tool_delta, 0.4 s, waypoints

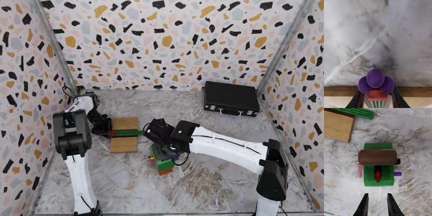R 31 689 381, -12 92 38, 95 0 32, 28. L -247 831 555, 27 96 0, -6 2 100, 40. Camera 848, 2 75 66, 100 -3 0

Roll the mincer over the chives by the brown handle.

R481619422511508494501 L478499437500497515512
